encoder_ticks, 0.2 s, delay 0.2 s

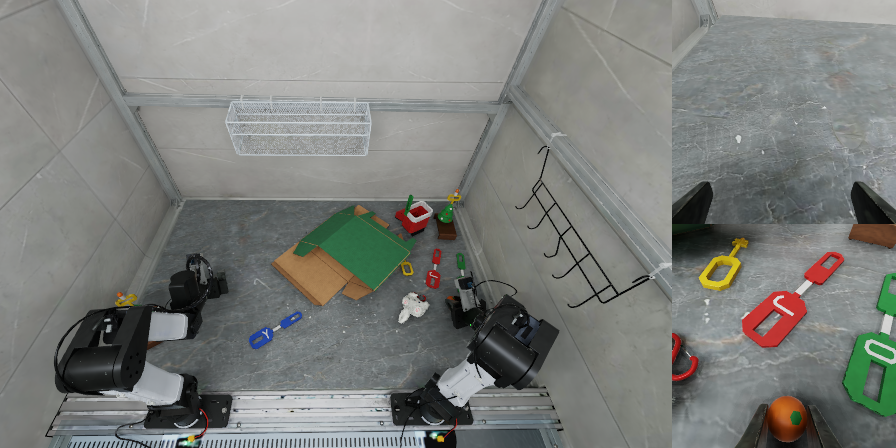R joints -47 93 27 9 -46 -49, 289 -434 17, 78 21 -58, 28 -96 2, 25. L joints 4 87 18 41 -3 -1, 361 339 56, 88 11 -47, 13 -99 0, 94. Camera -124 -42 876, 65 -2 -76, -1 -100 2
1515,3105,2354,2156,1523,1490,25,2096,3035,2248,2518,2015,2035,94

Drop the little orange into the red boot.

1519,3112,2353,2159,1516,1497,20,2096,3035,2248,2518,2015,2035,94
